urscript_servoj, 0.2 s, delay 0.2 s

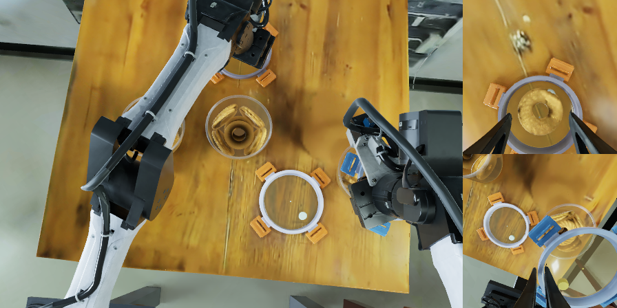R joints 3 77 63 -65 -4 -21, 260 -202 143, 20 9 -98, 41 -91 0, 8. L joints -22 151 139 -55 0 0, 553 0 33, 37 -15 -92, -38 -92 0, 70. Camera 155 2 782, 23 1 -97, 7 -100 1
servoj([0.0585, 1.3509, 1.1026, -1.1291, -0.0714, -0.3590]) # right
rq_move(232) # right
servoj([-0.3910, 2.6410, 2.4266, -0.9530, 0.0066, 0.0001]) # left
rq_move(59) # left

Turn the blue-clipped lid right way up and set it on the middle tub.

rq_move(255) # right
servoj([-0.3884, 2.6165, 2.4662, -1.0425, 0.0115, 0.0010]) # left
rq_move(60) # left
